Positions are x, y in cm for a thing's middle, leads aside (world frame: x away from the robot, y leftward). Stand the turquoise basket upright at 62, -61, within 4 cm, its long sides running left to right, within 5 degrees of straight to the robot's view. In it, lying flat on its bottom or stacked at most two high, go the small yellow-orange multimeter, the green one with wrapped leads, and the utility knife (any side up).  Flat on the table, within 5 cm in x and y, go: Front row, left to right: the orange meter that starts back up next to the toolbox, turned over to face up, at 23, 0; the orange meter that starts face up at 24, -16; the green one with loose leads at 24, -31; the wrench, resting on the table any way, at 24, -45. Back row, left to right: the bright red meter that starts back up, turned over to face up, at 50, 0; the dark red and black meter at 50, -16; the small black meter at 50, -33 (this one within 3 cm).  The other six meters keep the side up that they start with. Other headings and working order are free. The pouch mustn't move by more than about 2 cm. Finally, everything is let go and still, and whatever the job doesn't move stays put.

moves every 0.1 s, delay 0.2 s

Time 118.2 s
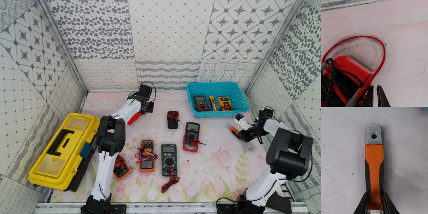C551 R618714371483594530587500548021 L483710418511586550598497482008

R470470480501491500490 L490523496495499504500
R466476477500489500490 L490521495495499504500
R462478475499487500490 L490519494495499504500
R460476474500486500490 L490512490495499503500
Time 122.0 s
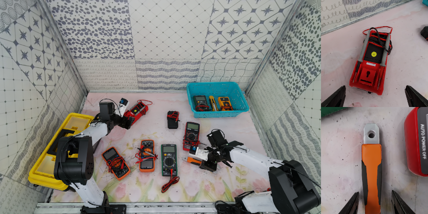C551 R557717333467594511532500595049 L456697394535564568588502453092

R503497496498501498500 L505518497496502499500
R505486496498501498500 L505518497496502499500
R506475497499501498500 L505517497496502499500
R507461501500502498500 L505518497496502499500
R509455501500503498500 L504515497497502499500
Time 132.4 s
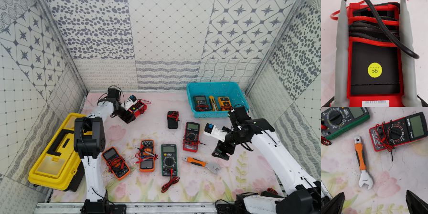C551 R569681339469594515547501588093 L456708406533587537571503430083

L492437505512506515500
L488433505512507519500
L484431505512509524500
L482431505513510526500
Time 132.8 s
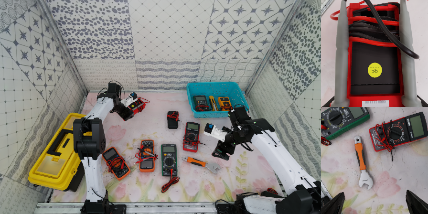C551 R569681339469594515547501588093 L453702406522591536566513426083

L481440502511510527500
L479448498508509528500
L478449498507509528500
L477450501507509528500
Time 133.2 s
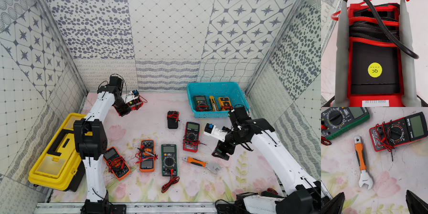C551 R569681339469594515547501588093 L449692406503593537552530420083

L477454502506509528500
L476460501505509529500
L477467501503508530500
L477471500502508530500
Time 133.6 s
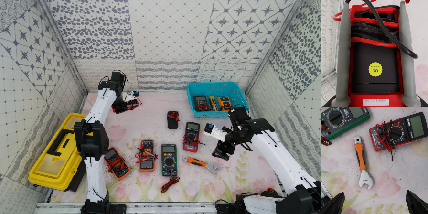C551 R569681339469594515547501588093 L444684406484591539534542416083

L476471502501507530500
L475471503501507530500
L474472503501506531500
L474473502500505531500
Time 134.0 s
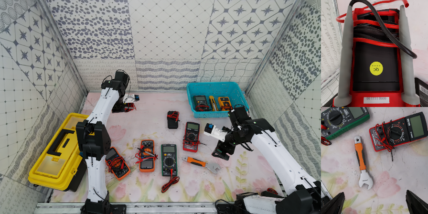C551 R569681339469594515547501588093 L439682405465586537514544411083

L474473501499505532500
L474476501498504532500
L473478501497503533500
L473479500497502533500
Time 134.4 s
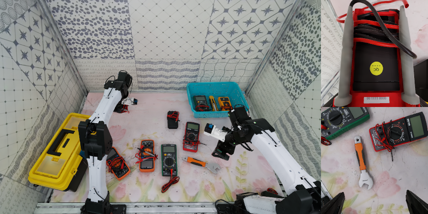C551 R569681339469594515547501588093 L434679405447577536495540408083

L473478500496501534500
L473477499496501534500
L473475499496500534500
L473475498495499535500
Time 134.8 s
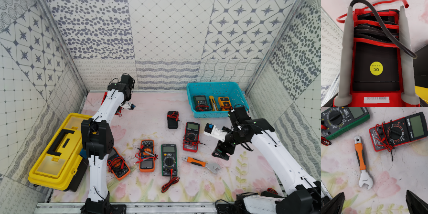C551 R569681339469594515547501588093 L428680404431564533481528406083

L473475497494497535500
L473478496493496536500
R499500501501502500500 L475484495493495534500
R498501502501504500500 L477488493493495533500
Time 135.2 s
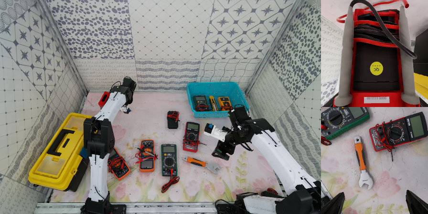C551 R569681339469594515547501588093 L423680405418549530473514405083

R495504505501508501500 L481495493496494527500
R493505509502513502500 L485501493499494523500
R489506513504519503500 L491506494502495517500
R486507517506523504500 L496510493502496514500
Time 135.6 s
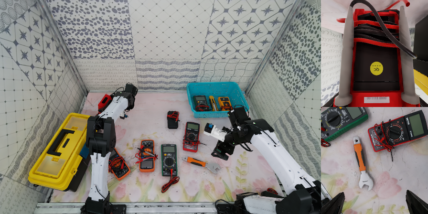C551 R568682340468593516551503586093 L420686404410535526472500404083

R486505521508527504500 L505507491502496509500
R486504524509530504500 L513513489501496505500
R486502527510532504500 L523516487499496498500
R486502528511532504500 L532520484497497491500
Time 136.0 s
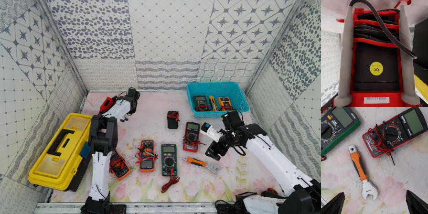C551 R563687342470592524567503574093 L422688404407527525474499404083

R487501530512533504500 L538525481495499484500
R488501531512534504500 L541529479494499478500
R488502531512534504500 L540531480493498474500
R488504531512534504500 L537533483493497471500
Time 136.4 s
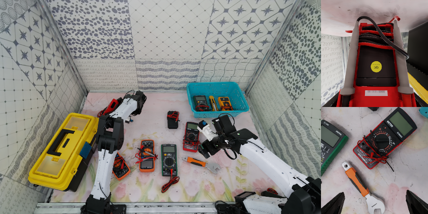C551 R558691347476590536584501554093 L431693401409535524473497404082

R489505530512534503500 L533534484493497470500
R489503530513534503500 L532534485492497469500
R489502530514534502500 L530534486492497467500
R489501529515534502500 L526532488492497467500
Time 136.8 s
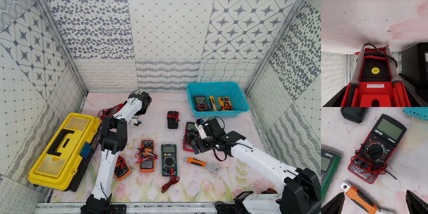C551 R553695352487588546596499529093 L441701398420557521473497404082

R490500530515534502500 L523528489492497467500
R490496532516533502500 L519525490492498468500
R492494533516528502500 L513518492493498472500
R494493530515522502500 L510511493494499476500
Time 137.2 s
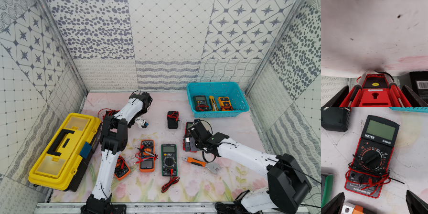C551 R550702356503586552600495503093 L450712396442580514474498403082

R497494525513517502500 L506504494496499480500
R497493521511512502500 L503499494497499485500
R496492519510509502500 L502496494498499489500
R496492517510507501500 L500493495499499491500
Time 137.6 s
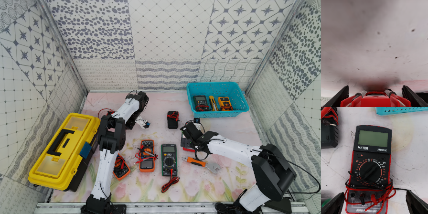C551 R549705361511582555599495487093 L452719395458590509475498403082

R497493517509506501500 L500493494498499491500
R497494517508505501500 L500494493498499492514
R498494516508504500500 L499492494498499494511
R498492514508504500500 L498491494499499496508
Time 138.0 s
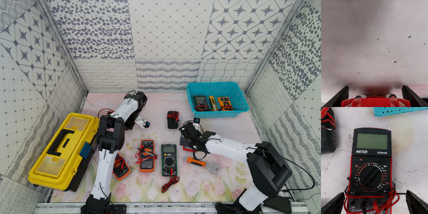C551 R549707363512582557599497484093 L453719395462592509475498403085

R498490513507503500500 L497491493
R500490512507503500500 L497491493
R500490511507503500500 L496491493
R500490510506503499500 L496491493
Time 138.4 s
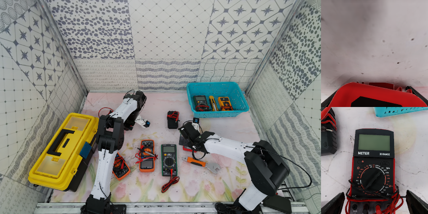C551 R548707364512581557599497484093 L454719396464593509475500403092

R500491509506503499500 L496491493
R501491509506503499500 L496491492
R501491509506503499500 L496491493
R501491509506503499500 L496491493
R501491509506503499500 L496491492
R501491509506503499500 L496491493
R500492508505503499500 L496491493
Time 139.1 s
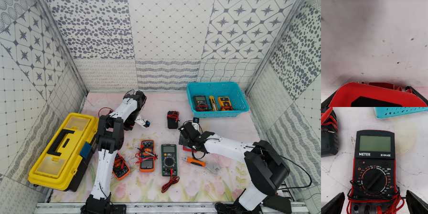C551 R548707364512580558599498483093 L454719396464593509475500403092

R500493506504502500500 L496491493
R499495505 L496491493
R499496503 L496491493
R499497502 L497491493
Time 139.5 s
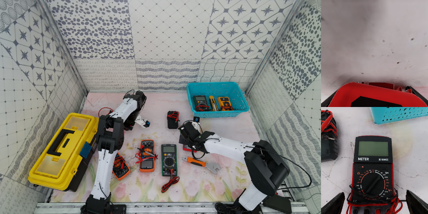C551 R549706366514578561598497482093 L454719396465593509475500403092

R499497502 L497491495
R499497502 L498493497
R499497502 L497495497
R499497502 L497496497
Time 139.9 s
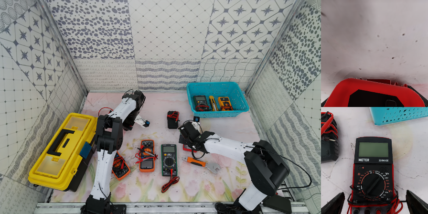C551 R549706366513578561598498482093 L453718395467594509476500403092

R499497502 L497496497
R499497502 L497496497
R498498501 L497496497
R499498501 L497496497
L497496497
L497496498
L498496499
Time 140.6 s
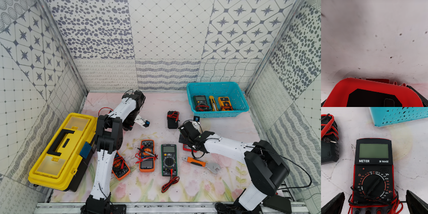C551 R548705366514578562598498481093 L453718394466594508476499403092

L498497499
L498497499
L498497499
L498497499
L498497499
L498497499
L498497499
L498497499
L499498499
hold
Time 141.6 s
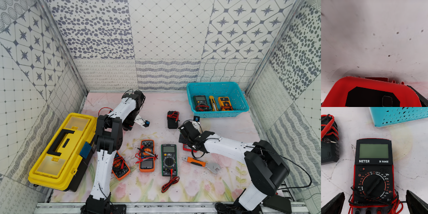C551 R548705367514578562598498481093 L453717394466594508476500403092

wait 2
R500500502 L499496500
R500501503 L499491499
R500502507 L499478500
R500504510499501499500 L499466500
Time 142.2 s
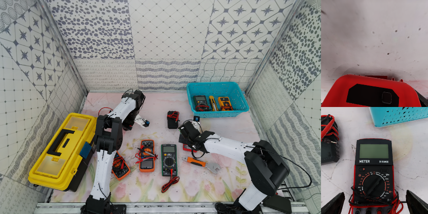C551 R548705367513577562598498481093 L453717394466594508476499403092

R501510513 L499455500501498499500
R502516514 L498451496501496497500
R503515509 L498464493500496498500
R503519510 L496470486499492495500
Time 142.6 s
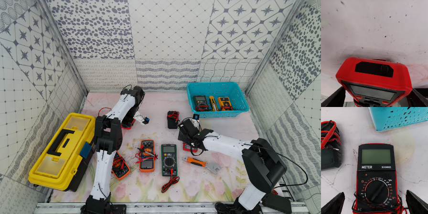C551 R548706371514577562598499479093 L453706394467594509476500403092

R501523513 L496475481498488492500
R501528515 L496477477498482488500
R501531515499497500500 L496477474499478485500
R499525511499496501500 L497479471500475483500
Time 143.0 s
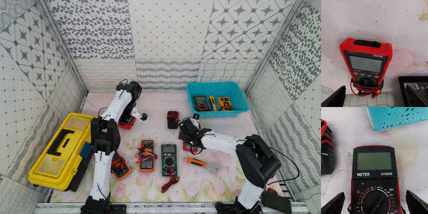C551 R550711374517577562597497477093 L450697390470595504484499401092

R498519508499496501500 L499484468499474483500
R497514503499496501460 L500487469500474482500
R498512500498496500460 L502489472501474482500
R497511498498496501460 L502488474502474482500
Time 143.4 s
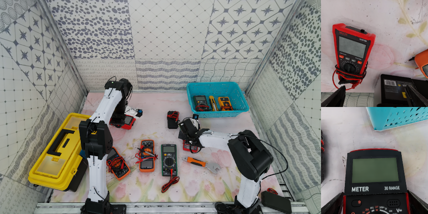C551 R550716378516576563597498477085 L447689379484599499507500400092

R498511498497496501460 L502487479505473482500
R498511498498497501460 L502486481507473482500
R498511498498497501490 L503486481508473482500
R496503499499497502490 L503486483509474482500
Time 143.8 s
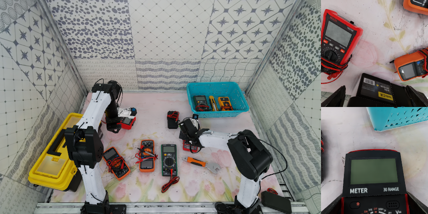C551 R550716378516576562597498477085 L444684368499600499532499405092

R494496500501498502490 L503486484510474483500
R490481500503498503490 L502486486511475483500
R487467499504498503490 L501485487511475484500
R489467500504498503490 L503490497509481487500
